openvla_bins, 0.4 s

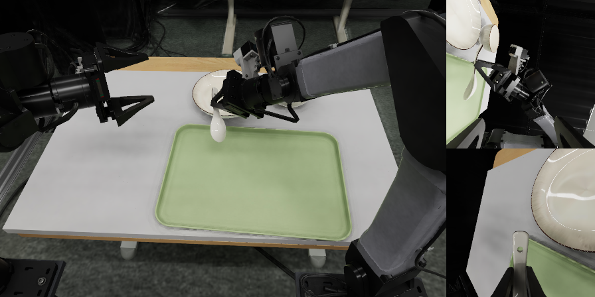R -9 -98 671, -67 6 74, 73 25 64, 15. L -140 -121 550, 91 -26 32, 2 -75 -66, 78. Camera 562, -3 -63 -78

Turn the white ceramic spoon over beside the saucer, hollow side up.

122 104 107 86 67 190 0 140 127 129 127 127 127 218
